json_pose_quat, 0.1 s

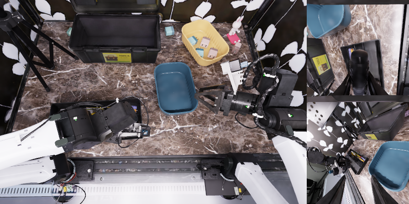R 213 -162 240, 37 87 -32, 59 -48 -65, 56. L 155 90 129, 39 -18 -90, -90 14 -41, 36. Camera 0 0 700, 38 -3 -93, -1 -100 3
{"right": {"position": [0.213, -0.162, 0.240], "rotation": [0.479, -0.794, -0.171, -0.334], "gripper": 0.056}, "left": {"position": [0.155, 0.090, 0.129], "rotation": [0.092, -0.626, 0.748, -0.200], "gripper": 0.036}}

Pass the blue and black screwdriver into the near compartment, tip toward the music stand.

{"right": {"position": [0.208, -0.176, 0.241], "rotation": [0.407, -0.801, -0.216, -0.382]}, "left": {"position": [0.138, 0.103, 0.116], "rotation": [0.019, -0.657, 0.749, -0.085], "gripper": 0.000}}
